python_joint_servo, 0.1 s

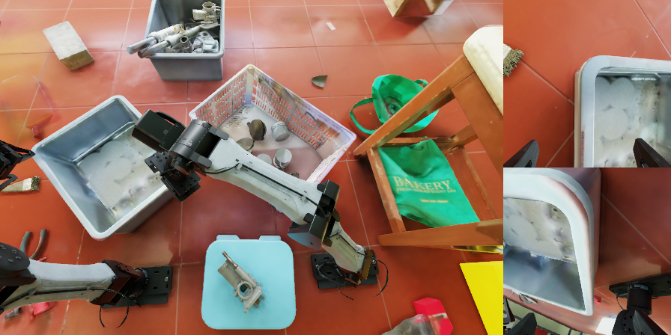R joints 59 135 142 -71 -17 111, 237 183 185, -3 51 -86, -75 -58 -32, 80. L joints 49 100 90 -59 23 -2, 309 569 178, 50 0 -87, 63 -68 37, 80. Camera 57 0 709, 37 -6 -93, -7 -100 4
right.servo_j([1.035, 2.348, 2.472, -1.236, -0.289, 1.930])
right.gripper.move(0.080)
left.servo_j([0.862, 1.740, 1.564, -1.034, 0.393, -0.038])
left.gripper.move(0.080)

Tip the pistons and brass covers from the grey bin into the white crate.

finish()
